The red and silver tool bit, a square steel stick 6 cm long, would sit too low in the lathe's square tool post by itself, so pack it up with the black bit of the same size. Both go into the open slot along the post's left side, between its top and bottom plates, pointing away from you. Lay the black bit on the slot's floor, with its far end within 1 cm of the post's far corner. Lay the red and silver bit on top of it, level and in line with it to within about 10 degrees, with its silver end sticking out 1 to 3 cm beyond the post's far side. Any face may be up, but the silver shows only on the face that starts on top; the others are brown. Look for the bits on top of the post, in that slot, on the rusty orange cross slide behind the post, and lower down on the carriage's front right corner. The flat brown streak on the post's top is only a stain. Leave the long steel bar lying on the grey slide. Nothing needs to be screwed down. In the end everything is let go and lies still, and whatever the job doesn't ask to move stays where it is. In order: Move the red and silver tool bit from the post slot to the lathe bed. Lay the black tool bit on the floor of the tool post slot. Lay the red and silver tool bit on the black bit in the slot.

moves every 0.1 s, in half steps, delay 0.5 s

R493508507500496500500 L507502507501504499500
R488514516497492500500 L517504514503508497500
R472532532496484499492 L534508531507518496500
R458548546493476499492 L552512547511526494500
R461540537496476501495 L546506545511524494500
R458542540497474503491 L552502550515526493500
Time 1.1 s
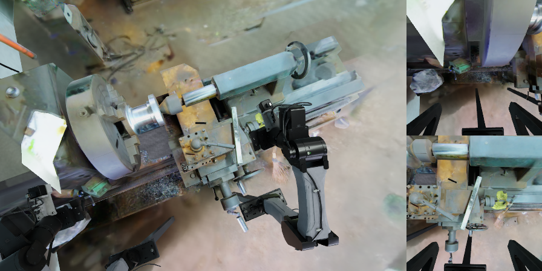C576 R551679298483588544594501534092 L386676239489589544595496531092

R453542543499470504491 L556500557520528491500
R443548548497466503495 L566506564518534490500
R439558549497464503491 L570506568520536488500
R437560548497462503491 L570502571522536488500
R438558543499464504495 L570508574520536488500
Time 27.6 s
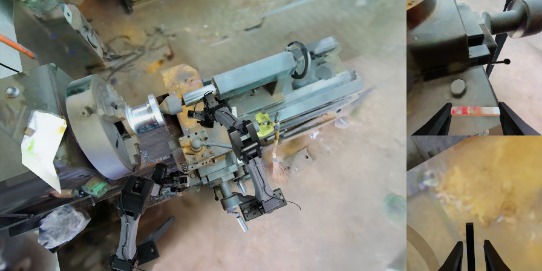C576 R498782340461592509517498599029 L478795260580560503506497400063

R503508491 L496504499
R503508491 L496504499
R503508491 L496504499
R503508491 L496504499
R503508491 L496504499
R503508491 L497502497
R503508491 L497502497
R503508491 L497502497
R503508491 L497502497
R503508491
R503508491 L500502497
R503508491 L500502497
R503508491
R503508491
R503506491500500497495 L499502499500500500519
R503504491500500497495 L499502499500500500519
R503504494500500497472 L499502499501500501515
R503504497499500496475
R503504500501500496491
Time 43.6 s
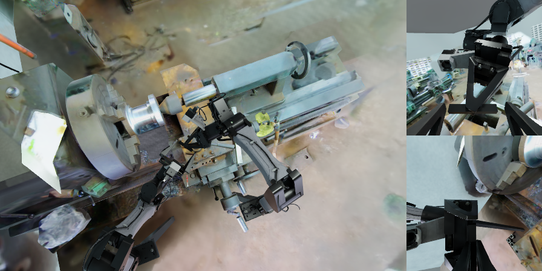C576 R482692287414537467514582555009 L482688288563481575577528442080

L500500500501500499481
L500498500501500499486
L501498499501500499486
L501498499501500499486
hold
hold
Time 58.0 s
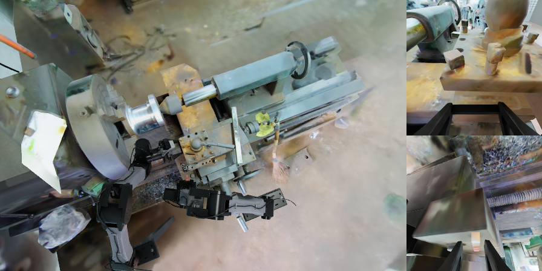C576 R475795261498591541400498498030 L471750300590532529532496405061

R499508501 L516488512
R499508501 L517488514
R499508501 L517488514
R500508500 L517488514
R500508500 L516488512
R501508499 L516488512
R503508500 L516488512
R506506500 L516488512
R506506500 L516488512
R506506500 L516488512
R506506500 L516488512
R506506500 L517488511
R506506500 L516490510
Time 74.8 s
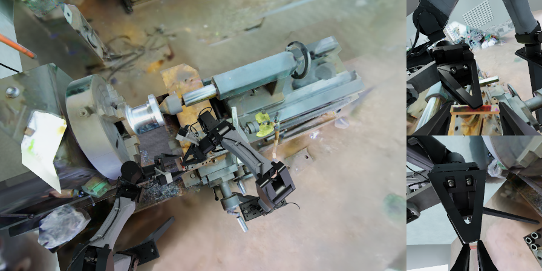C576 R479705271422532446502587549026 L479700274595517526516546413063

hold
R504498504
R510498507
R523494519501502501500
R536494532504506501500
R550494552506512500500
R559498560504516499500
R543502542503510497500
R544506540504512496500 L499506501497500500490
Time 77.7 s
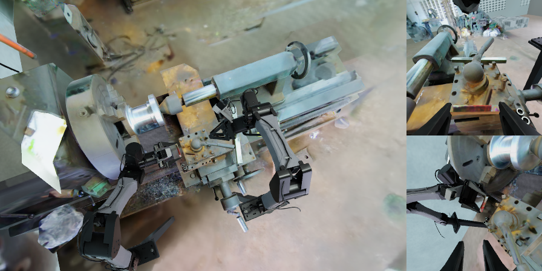C576 R506699298410539479523581553026 L472723291591530530527514405063

R500504500 L490532521489496500490
R500504500 L490532521490496502490
R499504499 L490528519490496502490
R499504499 L492522517492496500490
L492522514492496500490
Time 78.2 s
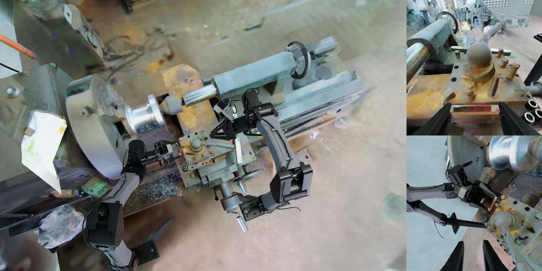C576 R507699298410540481524581554026 L471733294589534529529505404063

L492524514492496500490
L492526517493498502490
L492520517494498500490
L492514514
L492510511
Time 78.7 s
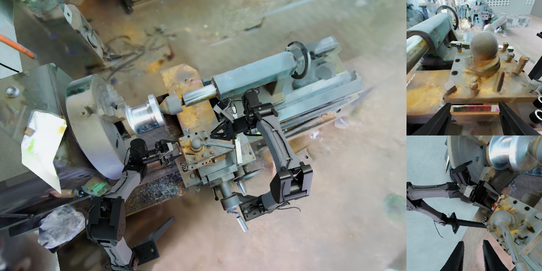C576 R507699298410540480524581554026 L471737296589535529530502405063

L493508510
L493508510
L493508510
L494508509
L496506504
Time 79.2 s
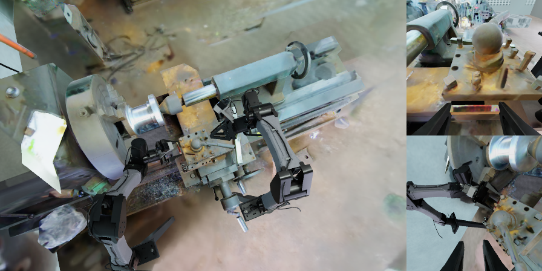C576 R507699298410540481524580555026 L470740297589536528530500405063

L499504501
hold
hold
hold
hold
L501502501
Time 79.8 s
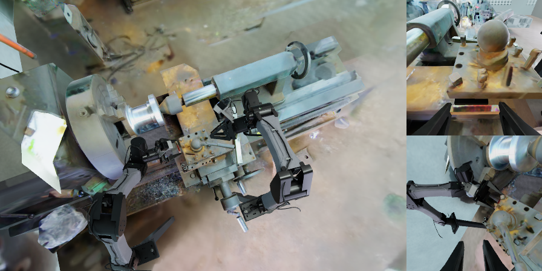C576 R507699298410540481524580555026 L469741298589536529531499405063

L503504503
L506508506501500496490
L509512508503500494490
L510508510506500491490
L510500513511502491490
L512490514515502490490
L513484513517504488490
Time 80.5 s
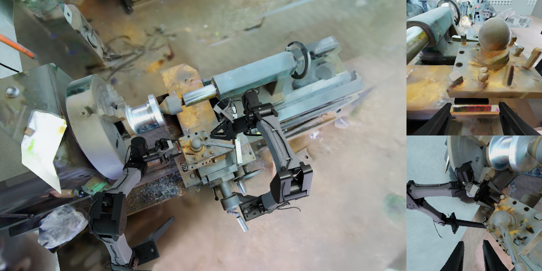C576 R507699298410540481524580555026 L469742298589537528532497405063

L514484511517504488490
L514484508515504487490
L516482507515506487490
L516480504515506490490
L514476503514506491490
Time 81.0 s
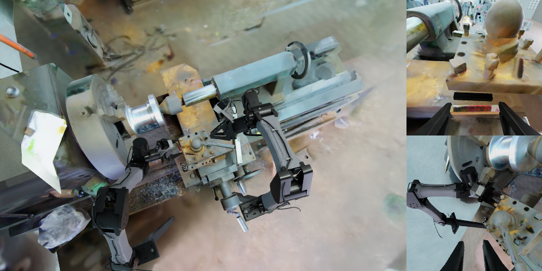C576 R507699298410540481524580555026 L470747300589535530534494406063

L514474500514508494490
L513476498513508496490
L513480496513508496490
L513482496510506496490
L508484497510506496490
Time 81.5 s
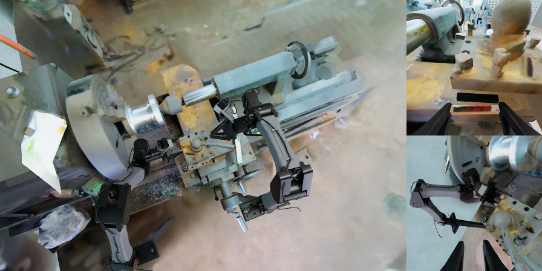C576 R507699298410540481524580555026 L470748301590531531535494406063

L506490497506504497490
L503496497
hold
hold
L499504499
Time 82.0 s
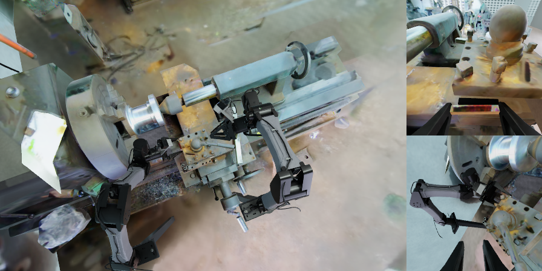C576 R507699298410540481524580555026 L470746302591528531533497406063

L499504499
L499504499
L501504499
L501504499
L499504499
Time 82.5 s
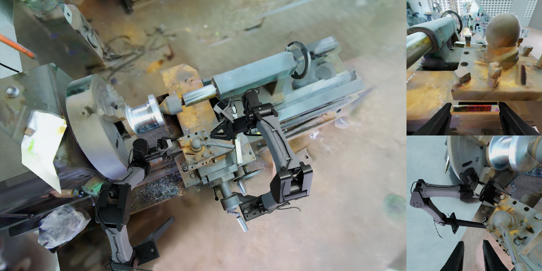C576 R507699298410540481524580555026 L471745301592526530532499405063

L499504499
L500504500
L501506501
L503506503
L504506507
L507502510
L507498513
L510496515
L510494515
L512496514
L512498514
L513498515
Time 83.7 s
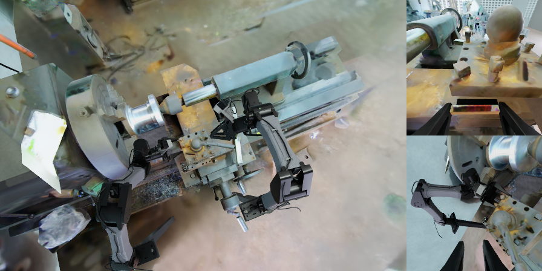C576 R507699298410540481524580555026 L471747301592526530532498405063

L513498515
L512498514
L511500511
L509500511
L509502511
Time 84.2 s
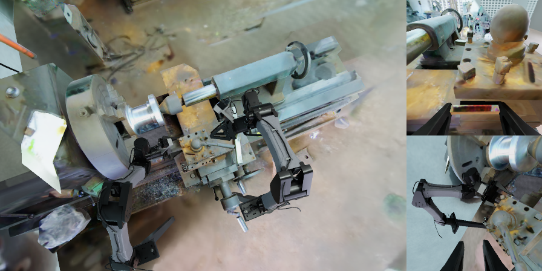C576 R507699298410540481524580555026 L471747303592526530532498405063

L509502508
L509502508
L507502507
L507502507
L506502506
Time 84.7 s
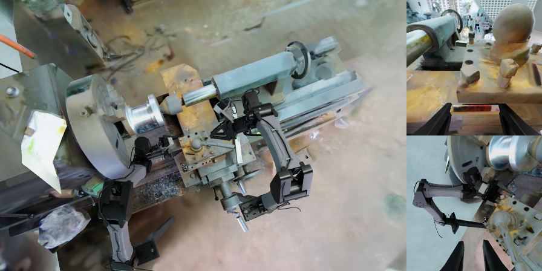C576 R507699298410540481524580555026 L472747304592525530531499405063

L503502506
L500502506
L497502503
hold
hold
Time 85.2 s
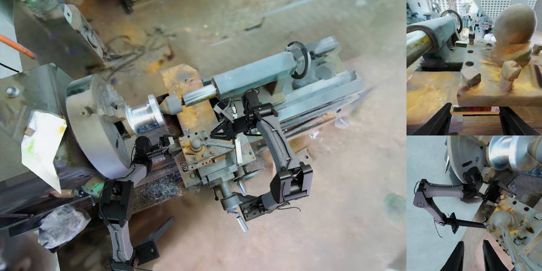C576 R507699298410540481524580555026 L473747305592525530531499405063

hold
L499502501
L499504501
L500504500500498500524
L500504500500498500524
L500504500500500500519
L500502497
L501502496
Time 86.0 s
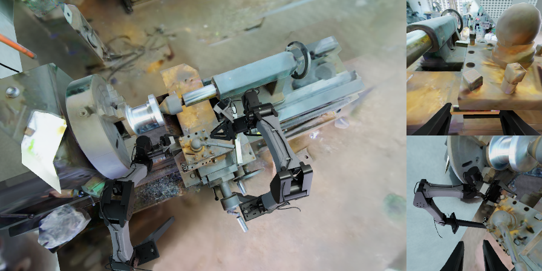C576 R507699298410540481524580555026 L473747305592526530531499405063

hold
hold
hold
L500498497
L499496496
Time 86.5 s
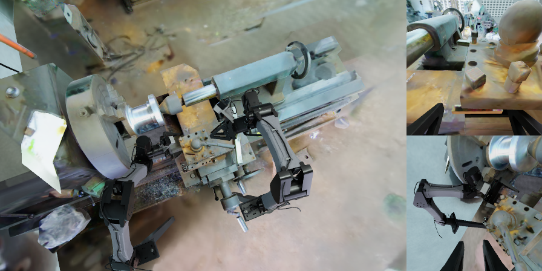C576 R507699298410540481524580555026 L473747306591527531533499406086

L497492494
L494490492
L491488492
L489484489499502501500
L487480485499502504500
L488476480497502509500
L487468473496502513500
L484460471496502516500
L481446471497500517500
L480434469499500518500
L480434472502498516500
L481440473502498513500
L486446483506500508500
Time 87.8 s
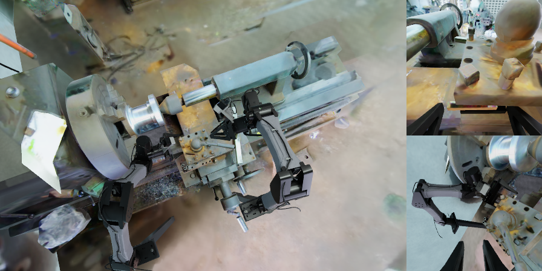C576 R507699298410540481524580555026 L473748303591531528531496405086

L487452490507500504500
L489462495507498504500
L489468495506498503500
L490466496506498503500
L489466497507498504500
